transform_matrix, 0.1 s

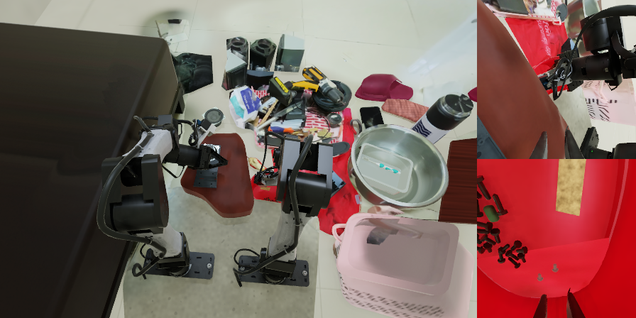R 277 -198 30, 0 -20 -98, 100 -9 2, 15. L 282 34 200, 14 -86 -49, -34 -51 79, 13. Camera -96 -40 917, 48 3 -88, 7 -100 0
right matrix: 0.087 0.996 -0.002 0.277 0.976 -0.086 -0.199 -0.198 -0.199 0.015 -0.980 0.030; gripper: 0.015
left matrix: 0.931 -0.337 0.138 0.282 -0.057 -0.509 -0.859 0.034 0.359 0.792 -0.493 0.200; gripper: 0.013

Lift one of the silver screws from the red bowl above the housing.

right matrix: 0.100 0.994 -0.040 0.263 0.973 -0.106 -0.203 -0.195 -0.206 -0.019 -0.978 0.016; gripper: 0.014
left matrix: 0.931 -0.337 0.138 0.282 -0.057 -0.509 -0.859 0.034 0.360 0.792 -0.493 0.201
